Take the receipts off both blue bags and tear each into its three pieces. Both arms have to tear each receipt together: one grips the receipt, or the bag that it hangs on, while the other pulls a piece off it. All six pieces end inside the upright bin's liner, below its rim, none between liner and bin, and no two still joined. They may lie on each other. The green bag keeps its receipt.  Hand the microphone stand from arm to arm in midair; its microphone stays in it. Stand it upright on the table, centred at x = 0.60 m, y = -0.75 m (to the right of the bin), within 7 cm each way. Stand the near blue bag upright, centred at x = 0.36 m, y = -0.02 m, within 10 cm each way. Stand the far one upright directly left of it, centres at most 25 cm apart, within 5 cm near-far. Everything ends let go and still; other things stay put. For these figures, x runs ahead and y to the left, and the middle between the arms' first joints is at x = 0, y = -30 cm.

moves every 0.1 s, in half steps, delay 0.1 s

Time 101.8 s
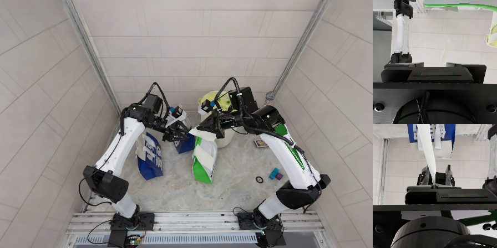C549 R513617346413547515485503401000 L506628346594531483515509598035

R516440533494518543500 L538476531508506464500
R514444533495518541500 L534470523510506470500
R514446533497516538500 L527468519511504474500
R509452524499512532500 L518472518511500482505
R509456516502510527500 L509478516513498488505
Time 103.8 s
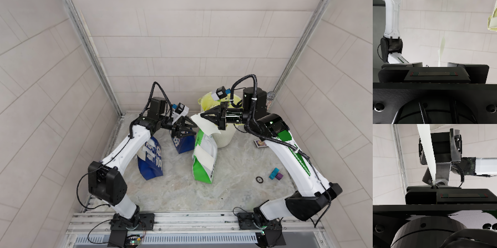C549 R516608355406523526471489405000 L514628353597511480520507598040

R508488498 L498490501510496499500
R508488498505502503500 L498490501510496499500
R507488496505502503500 L498492501508496500500
R508488498505502503500 L498492501508496500500
R508488498495504506500 L500492500508496500512
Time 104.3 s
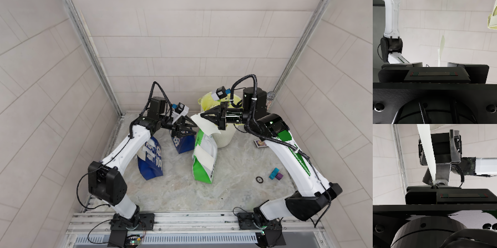C549 R516608355406523526471489405000 L514628353597510480520506598040

R508488498486506508500 L504492499508496500512
R507488496476508511500 L516498499508496500509
R509488495472508512500 L528504502509494502500
R509488495480508510500 L539510505509492502500
R507488496488506508500 L543512510507488502500
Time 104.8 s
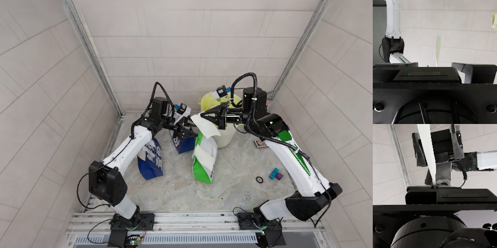C549 R516608355406523526469477408000 L516628351597510478522506597054

R507488496497504505500 L537512514507486502488
R510488497503502503500 L530508518507486502488
R510488497505502503500 L517504522508488500493
R507488496505502503500 L509504522506488500500
R507488496505502503500 L504506522506490500460
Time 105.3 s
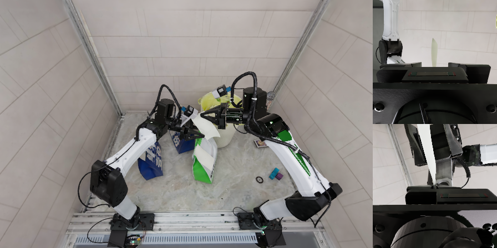C549 R516608355406523526468473409000 L522629350597511479521505598043

R508488498505502503500 L504508520504490501460
R507488496505502503500 L503510518504490501480
R507488496505500503500 L503508518506492500500
R507488494505500503500 L503508516508492500500
R507486494505500503500 L503508516509492502500
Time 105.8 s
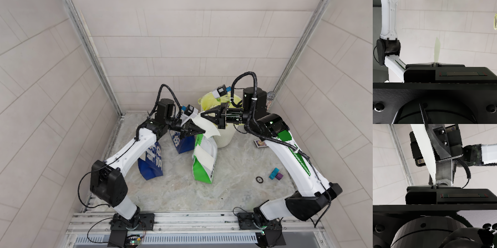C549 R516608355407523527467473410000 L522629351597511480519507598000

R507482494505500503500 L501504512508496500500
R507480494505500503500 L498498507510498497500
R507468494506500505500 L498498507510498497500
R505456494506498505500 L498498509510498497500
R514446498506498505500 L498498509510498497500
R523436500508498506500 L498498509508498498500
R551444512514500504500 L496500509510498497500
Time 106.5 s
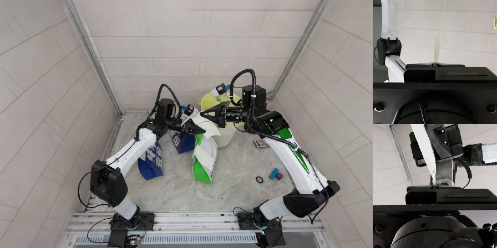C549 R516607356407525527466471410000 L523629351597511480520507598000

R578462523515502500500 L496502509508496498500
R594516550511506488500 L499502511508496500500
R601552568508506479500 L499502511508496500500
R605576588509508472500 L497502511508496500500
R605582596512508469500 L497500511508494500500
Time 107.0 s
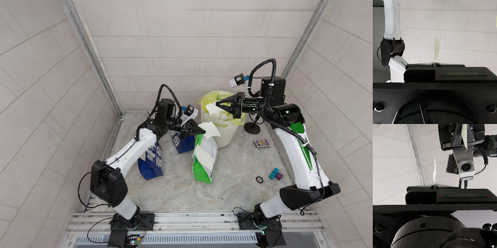C549 R534603367410525536459479411000 L523629350597511479521506598000

R602582593514506469500 L499500511508494498500
R599576590518506470500 L499500511506494498500
R587566583515506473500 L498500513506494498500
R575558578514506475500 L498500513506494500500
R555544567509506481500 L497502511506494500500
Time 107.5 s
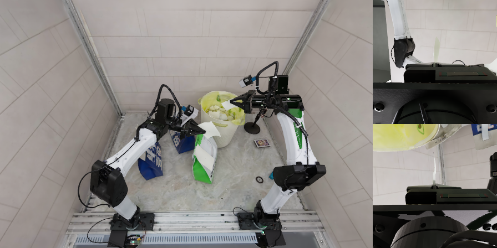C549 R555618388419537546448492415000 L523629350597511479521505598000

R543538560504508484500 L497502511506494500500
R531528543501506489500 L497500511506494500500
R524522531500506492500 L497500511506494500500
R517516516500504494500 L497500511506494500500
R513510509 L498500513508494498500
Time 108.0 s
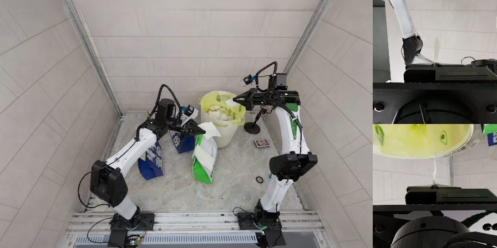C549 R561623397423541549445498416000 L523629350597511479521506598000

R512508507 L498500513508494498500
R512508507 L499500511508496498500
R510508505 L499500511506496500500
R510508505 L499502511506496500500
R510508505 L499502511504496501500
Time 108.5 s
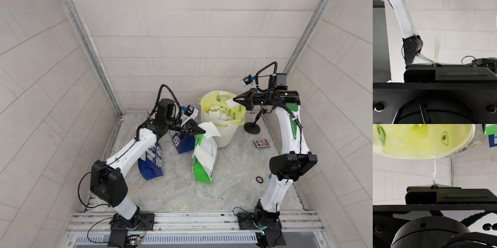C549 R561623398424542549445499416000 L523629350597511479521505598000

R510508505 L499500511504496499500
R510508505 L499498511504494499500
R510508505 L499498511504494499500
R510508505 L499500511506494498500
R510508505 L499500511504496499500
